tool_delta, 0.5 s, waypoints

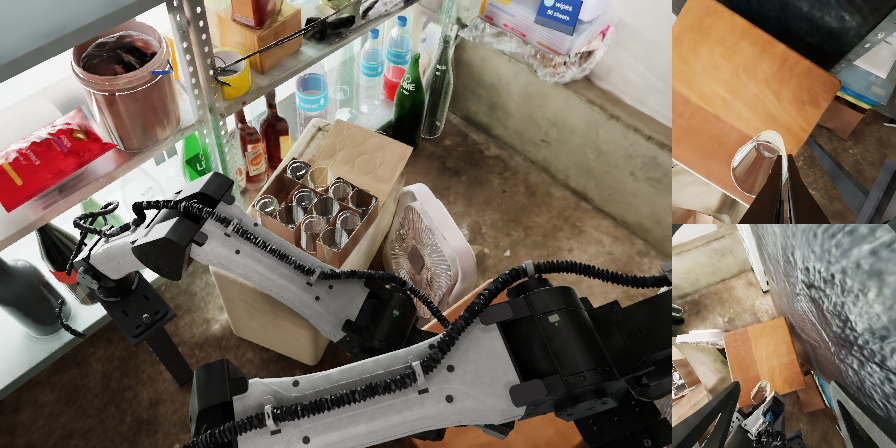R 274 550 174, 52 83 19, 33 1 -94, 94. L 144 766 192, 39 91 -16, -37 0 -93, 6. Camera 960, 0 83 56, 100 0 0

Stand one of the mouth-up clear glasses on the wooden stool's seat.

R500500500500500500500 L499507507500500500513
